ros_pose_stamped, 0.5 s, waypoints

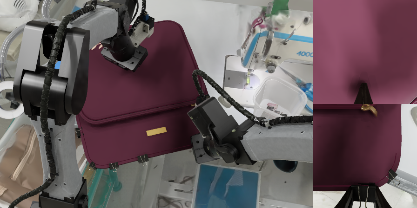R 249 -15 15, 46 20 -87, 41 -91 1, 32. L 413 202 77, 29 -13 -95, -42 -91 0, 0. Camera -211 28 821, 57 10 -82, 17 -99 0
right_pose: {position: {x: 0.2488, y: -0.0145, z: 0.0153}, orientation: {x: -0.944, y: -0.205, z: -0.255, w: 0.048}}
right_gripper: {position: 0.0319}
left_pose: {position: {x: 0.4129, y: 0.2021, z: 0.0772}, orientation: {x: 0.964, y: -0.210, z: 0.157, w: 0.033}}
left_gripper: {position: 0.0000}

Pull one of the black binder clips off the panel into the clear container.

right_pose: {position: {x: 0.2316, y: -0.0140, z: 0.0139}, orientation: {x: -0.952, y: -0.192, z: -0.234, w: 0.043}}
right_gripper: {position: 0.0263}
left_pose: {position: {x: 0.4159, y: 0.2004, z: 0.0650}, orientation: {x: 0.963, y: -0.210, z: 0.165, w: 0.034}}
left_gripper: {position: 0.0004}
